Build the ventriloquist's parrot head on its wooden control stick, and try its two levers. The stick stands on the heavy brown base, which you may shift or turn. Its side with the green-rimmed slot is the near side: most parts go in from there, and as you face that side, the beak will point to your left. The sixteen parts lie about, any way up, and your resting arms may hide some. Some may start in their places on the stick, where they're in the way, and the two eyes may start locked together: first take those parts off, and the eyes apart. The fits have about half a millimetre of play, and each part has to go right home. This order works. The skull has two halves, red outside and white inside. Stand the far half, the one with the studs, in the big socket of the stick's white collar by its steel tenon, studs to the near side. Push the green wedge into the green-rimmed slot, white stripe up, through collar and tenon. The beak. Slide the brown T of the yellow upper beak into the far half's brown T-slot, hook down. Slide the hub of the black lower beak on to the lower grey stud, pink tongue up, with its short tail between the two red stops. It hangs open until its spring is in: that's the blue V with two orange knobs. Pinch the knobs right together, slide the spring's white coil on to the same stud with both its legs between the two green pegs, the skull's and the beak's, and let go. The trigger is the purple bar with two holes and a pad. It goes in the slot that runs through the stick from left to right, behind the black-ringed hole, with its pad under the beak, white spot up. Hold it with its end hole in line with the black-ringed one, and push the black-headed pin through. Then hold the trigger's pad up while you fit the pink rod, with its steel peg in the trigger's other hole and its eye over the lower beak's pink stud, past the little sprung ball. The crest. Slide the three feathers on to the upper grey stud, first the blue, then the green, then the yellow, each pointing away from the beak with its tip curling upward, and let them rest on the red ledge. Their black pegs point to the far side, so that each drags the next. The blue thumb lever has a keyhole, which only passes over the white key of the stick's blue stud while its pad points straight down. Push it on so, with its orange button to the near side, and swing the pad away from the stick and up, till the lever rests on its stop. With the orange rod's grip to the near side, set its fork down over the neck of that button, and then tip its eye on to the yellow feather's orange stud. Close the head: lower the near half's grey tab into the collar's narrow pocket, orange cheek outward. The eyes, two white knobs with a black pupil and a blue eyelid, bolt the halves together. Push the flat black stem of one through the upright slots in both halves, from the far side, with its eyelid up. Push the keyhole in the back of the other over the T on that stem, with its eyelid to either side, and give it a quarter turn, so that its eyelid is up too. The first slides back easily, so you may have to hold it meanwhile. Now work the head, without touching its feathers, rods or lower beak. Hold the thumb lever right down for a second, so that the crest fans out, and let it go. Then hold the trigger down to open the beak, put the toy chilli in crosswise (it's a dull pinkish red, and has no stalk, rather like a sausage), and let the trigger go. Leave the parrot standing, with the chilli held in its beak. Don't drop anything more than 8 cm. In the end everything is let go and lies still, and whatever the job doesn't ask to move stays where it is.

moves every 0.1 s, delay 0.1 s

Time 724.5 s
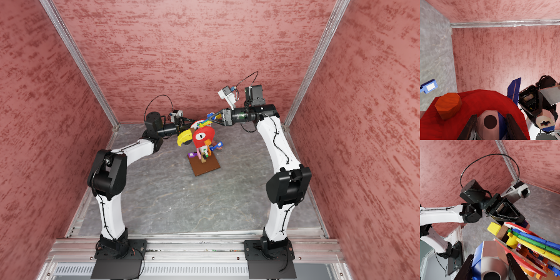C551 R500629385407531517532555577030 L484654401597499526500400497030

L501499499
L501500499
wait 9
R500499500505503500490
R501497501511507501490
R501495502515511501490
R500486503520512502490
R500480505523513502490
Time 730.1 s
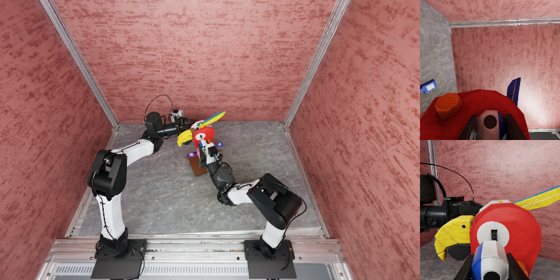C551 R491657375460475588591498541030 L484654401597499526500400496030

hold
hold
hold
hold
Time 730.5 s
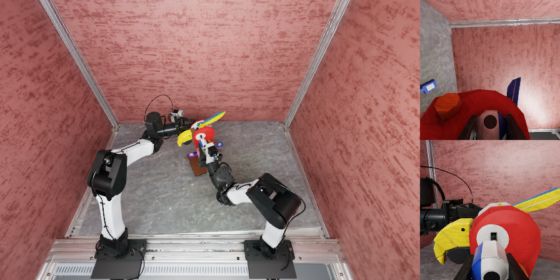C551 R491656375461474588592499540030 L484654401597499526500400496030

hold
hold
R501500504502501501490 L500501500
R503500507503502503490
R505500509504504504490
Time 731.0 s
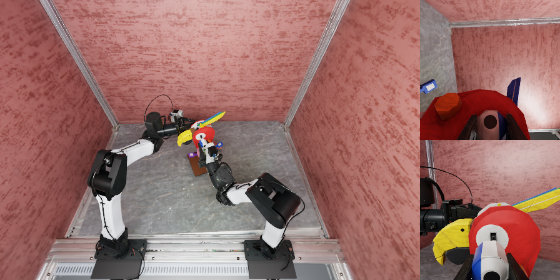C551 R491656376462473588592499539030 L484654401597499526500400496030

R506498507503503504490
R504494506503502503490
R503493507502501502490 L500502500
R503495507
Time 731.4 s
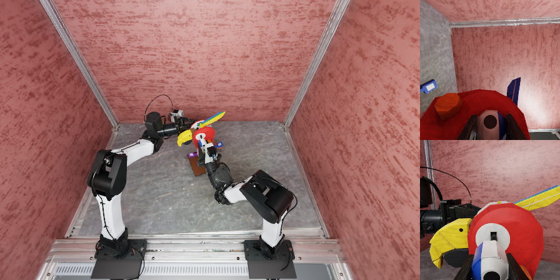C551 R490657377464470588592501538030 L484654401597499526500400496030

R503500508 L500502500
R503502508 L500502500
R503502507 L500502500
R503502506 L500502500
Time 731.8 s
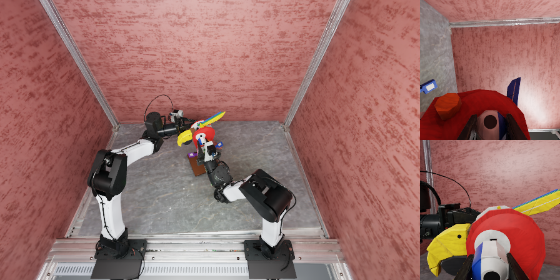C551 R490656379465468588593501538030 L484654401597499525500400496030

R503502504 L500502500
R503503504 L500503500
R503503504 L500503501
R503502504 L500502501
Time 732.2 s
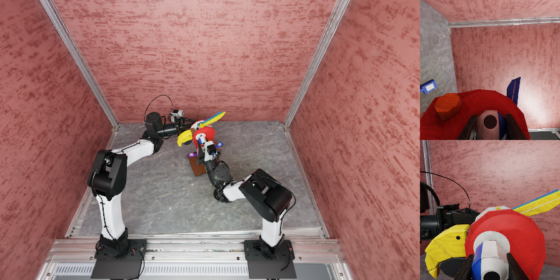C551 R490655379465468588593501537030 L484654401597499525500400495030

R503502503 L500502501
R501502502 L500503501
R499502501 L500502501
R498502500 L500503501
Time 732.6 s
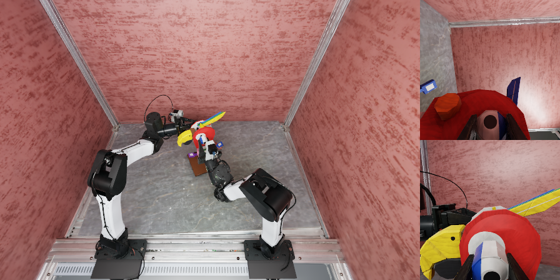C551 R491655380466468589593501536030 L484654401597499525500400495030

R498502500 L500502501
L500502501
L500502501
L500502501
